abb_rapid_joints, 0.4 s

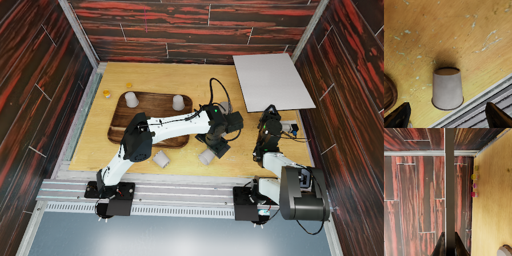R joints -1 63 9 51 19 90, 328 -359 190, 95 -32 -5, -5 0 -100, 9. L joints -68 128 116 -74 -3 -25, 176 -112 101, 7 -5 -100, -68 -73 -1, 87. Camera -190 -31 886, 50 1 -86, 3 -100 1
T_ROB_R: MoveAbsJ [-0.6,63.1,9.4,51.1,18.7,90.0], vmax, fine, tool0;
T_ROB_R: g_MoveTo 9.2;
T_ROB_L: MoveAbsJ [-68.5,128.0,116.4,-74.0,-2.9,-25.3], vmax, fine, tool0;
T_ROB_L: g_MoveTo 87.0;

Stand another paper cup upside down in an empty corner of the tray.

T_ROB_R: g_MoveTo 0.0;
T_ROB_L: MoveAbsJ [-66.7,141.4,130.1,-88.9,2.5,-24.6], vmax, fine, tool0;
T_ROB_L: g_MoveTo 87.9;
